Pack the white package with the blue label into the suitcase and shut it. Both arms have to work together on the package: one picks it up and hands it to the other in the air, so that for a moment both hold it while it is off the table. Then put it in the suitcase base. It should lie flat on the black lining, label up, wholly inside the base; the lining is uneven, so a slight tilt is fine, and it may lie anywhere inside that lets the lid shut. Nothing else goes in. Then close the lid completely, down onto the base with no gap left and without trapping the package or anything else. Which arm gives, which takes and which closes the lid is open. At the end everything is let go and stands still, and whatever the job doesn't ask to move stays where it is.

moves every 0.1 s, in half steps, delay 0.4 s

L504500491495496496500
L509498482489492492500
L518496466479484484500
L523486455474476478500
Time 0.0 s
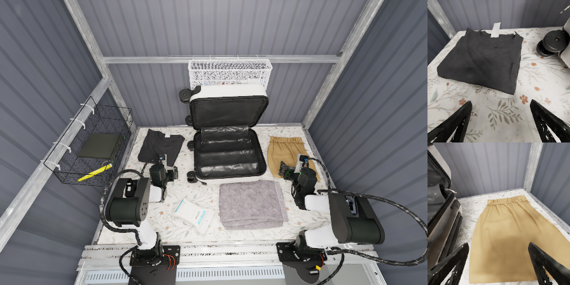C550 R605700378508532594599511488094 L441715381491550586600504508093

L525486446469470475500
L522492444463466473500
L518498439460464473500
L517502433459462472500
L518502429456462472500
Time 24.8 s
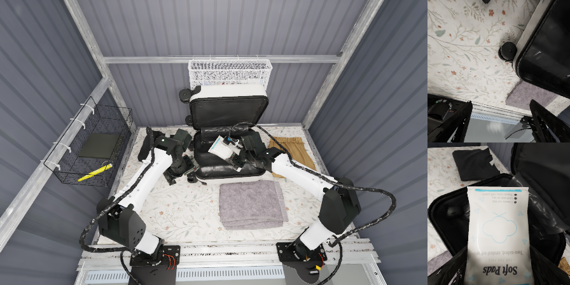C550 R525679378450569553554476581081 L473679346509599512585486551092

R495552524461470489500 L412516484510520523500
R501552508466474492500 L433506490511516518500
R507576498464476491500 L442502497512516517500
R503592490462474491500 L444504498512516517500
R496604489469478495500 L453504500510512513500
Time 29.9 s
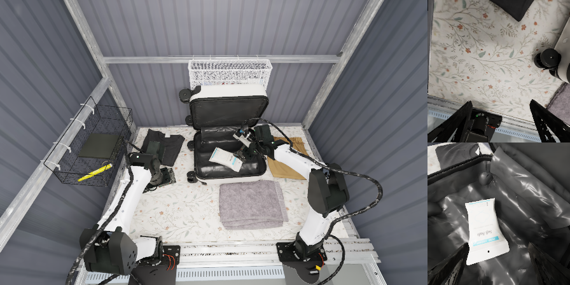C550 R539689393447568551562490578093 L448684339492598519594500535092

R561358545557548535500
R565354543558548536500
R567352540558548536500
R571352535558550536500
R573350532560550537500
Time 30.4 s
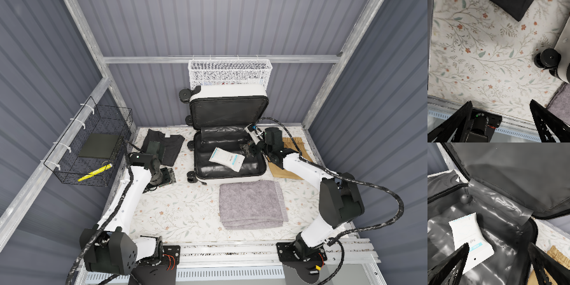C550 R549678399454548575580486558093 L448684339493598519594500535092

R577348527560550537500
R561368518550538530500
R564368515552538531500
R558376509549534529500
R557382507546534529500
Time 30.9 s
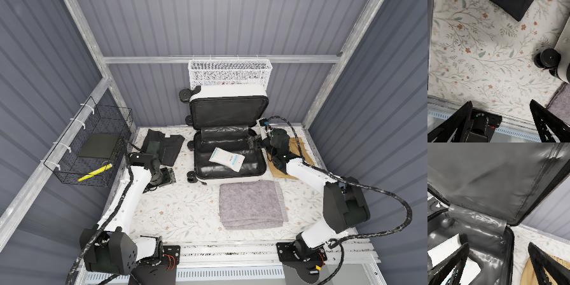C550 R558666404470525592593488534093 L448684339493598519594500535092

R546400502538526523500
R534418498531520518500
R527430497525514513500
R524436495523512512500
R521440496520510513500
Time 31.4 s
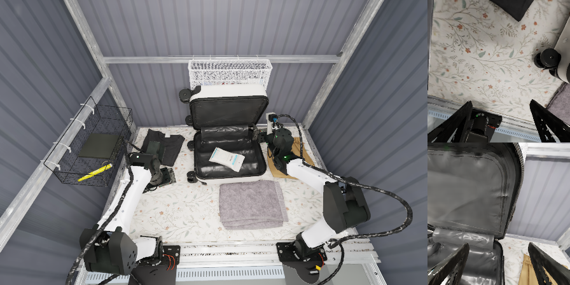C550 R565655408484507598598494517093 L448684339493598519594500535092

R521440496520510513500
R516444495520508510500
R512452494517506508500
R506460495514504505500
R504472495508502503500
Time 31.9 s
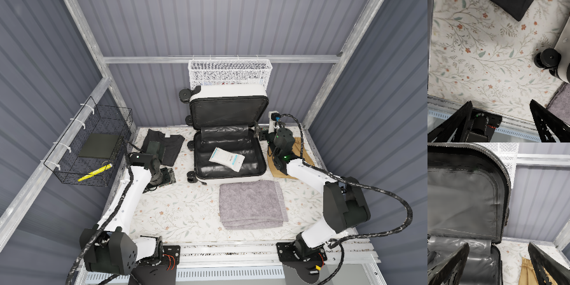C550 R567652408488502599599496512093 L448684339493598519594500535092

R500486497
hold
hold
R496502502
R496502502
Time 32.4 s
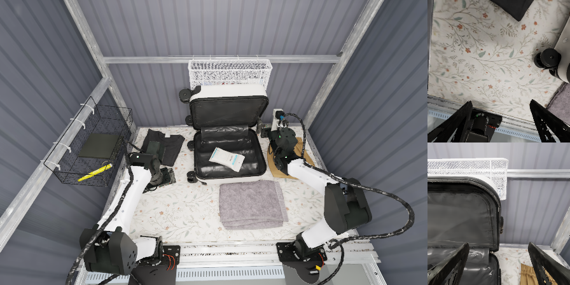C550 R569645408492493599600499508093 L448684339493598519594500535092

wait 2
R498494516503498500492
R495486531507498500492
R492484544506498499484
R491496556501498498484
R492506554498498496484
R490510550495498496484
R489518544494496495484
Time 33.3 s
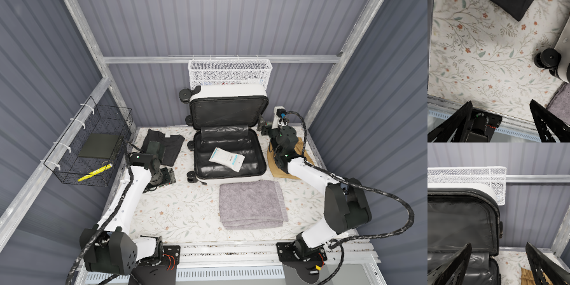C550 R569641409493490599600500507083 L448684339493598519594500535092

R490526540491496496484
R492532531489496494484
R493536527489498494484
R491536518489498494484
R492538514491498496484
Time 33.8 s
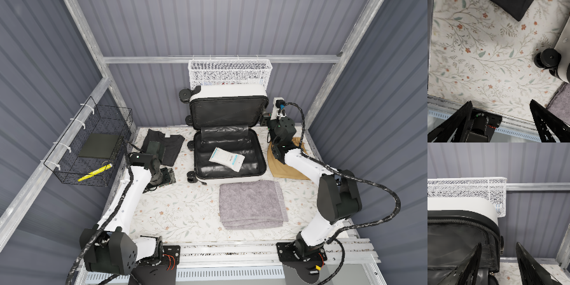C550 R569635417493485599600501507052 L448684339493598519594500535092

R496540509491498496484
R502542504491500496485
R504542501491502496487
R505544496491502498488
R501544496491502498491
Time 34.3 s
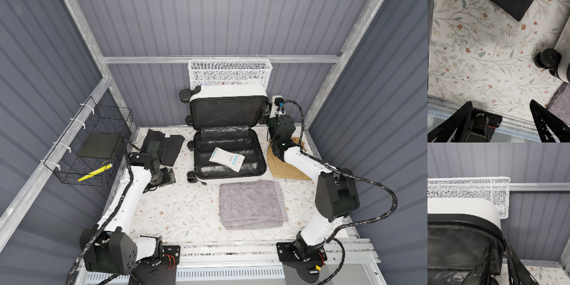C550 R567635419490486599600500510022 L448684339493598519594500535092

R499546492491500498492
R500544493491500498495
R504544495488500499495
R502544497488502499491
R501544498488502499491
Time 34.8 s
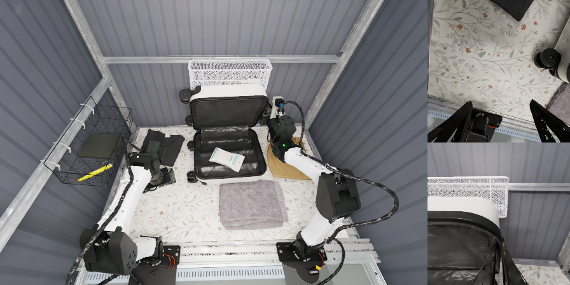C550 R568636418491486599600499508010 L448684339493598519594500535092

R501544498488500499491
R503544500488500499491
R501542498488500499491
R499540502487500498491
R499538504487500498491
R500538507487500498491
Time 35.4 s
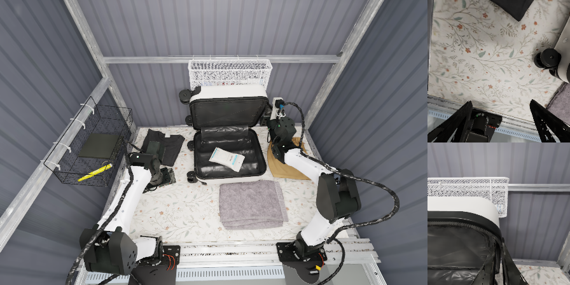C550 R568636417491484598600499509010 L448684339493598519594500535092

R500536507487500498491
R498536506488500499491
R498536506488500499491
R498536506488500499491
R500534507488500499491
R500532507488500499491
R498530506490500500491
R498530506491500498491
R498530506491500498491
R500530507491500498491
R498530506491500498491
R498530506491500498491
R497530508491500498491
R498530506491500498491
R498530506491500498491
R501524486493500500491
R503518465496500499491
R505532446498502499491
R508540439503502500492
R509550437
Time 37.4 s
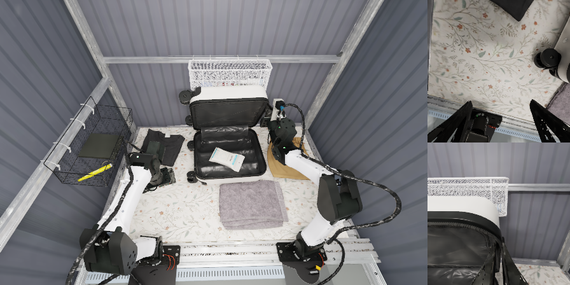C550 R568636416491484598600499509010 L448684339493598519594500535092

R509556434
R508542459
R507548460
R508554459496504502492
R507554460494506501492
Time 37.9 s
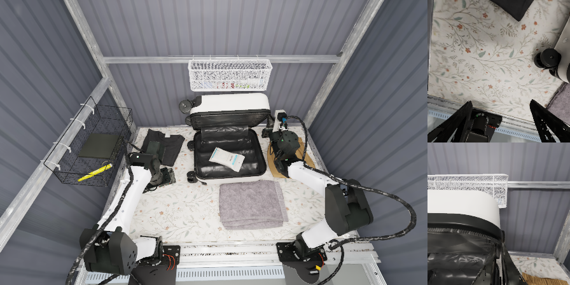C550 R569643404489483598599498510009 L448684339493598519594500535092

R507562460490506500492
R509566462487506500492
R509566464487504500492
R511564466481504506514
R514560468478504513512
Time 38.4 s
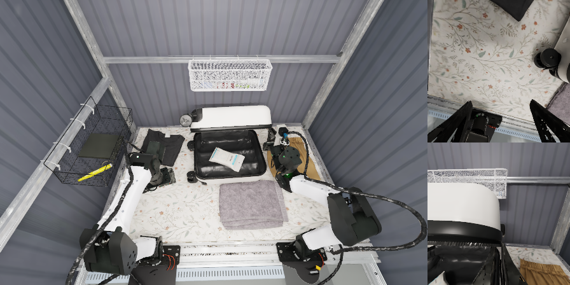C550 R570651393489483598599498511009 L448684339493598519594500535092

R515564459472504521532
R510504450493502530522
R502440464515502534513
R491418476526502539517
R490424480527502545516
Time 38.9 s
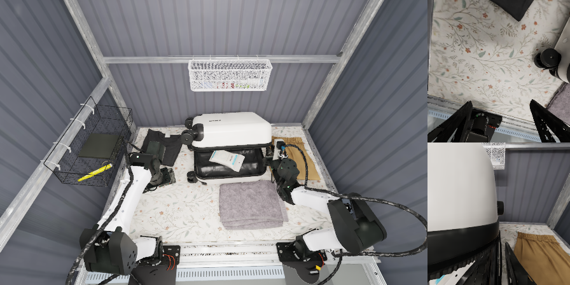C550 R573675384492508599600500508025 L448684339493598519594500535092

R486422485529502541509
R484432488525502541510
R481434496525504541509
R479428504527502535505
R477448500517500530508
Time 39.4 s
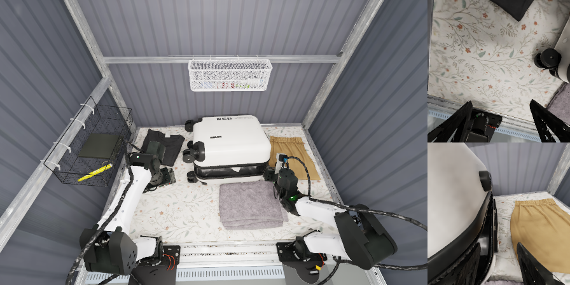C550 R576693372495532595599513501058 L448684339493598519594500535092

R479472494510498527508
R478474483503496522505
R475476477498492513500
R478474466496490505500
R481472461497490500500
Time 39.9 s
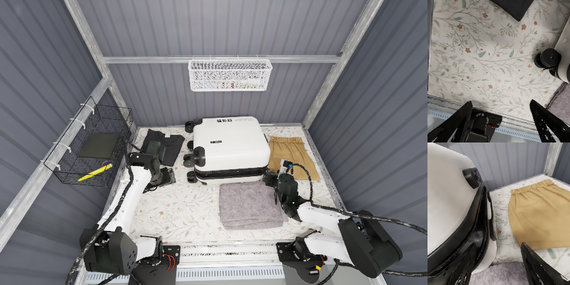C550 R578697367498536593595530491072 L448684339493598519594500535092

R484468458498488499500
R486450465504490501500
R504404478503488500509
R519376484495486494509
R522356494492484491511
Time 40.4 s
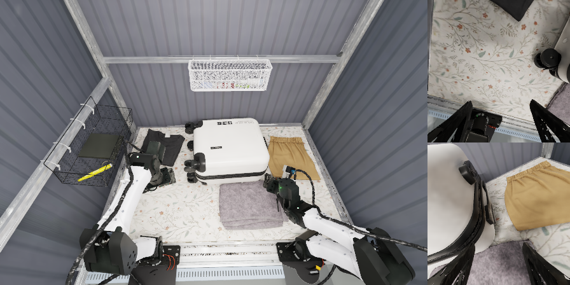C550 R578702358497547588593534486075 L448684339493598519594500535092

R520354497491480488507
R501396498497478490500
R490426507506478495500
R478438519516480499500
R475426534528482503500
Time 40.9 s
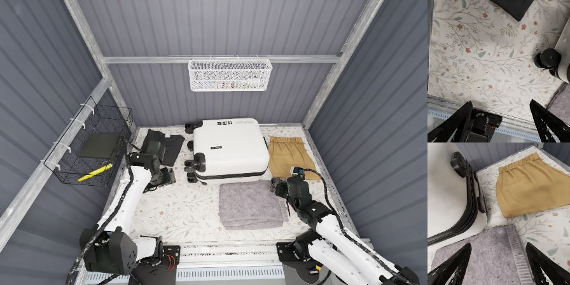C550 R585694349499561579594527481088 L448684339493598519594500535092

R475412547536486505500
R476406552540488507500
R478408553540490507500
R480420547535492506500
R486440539530496507500
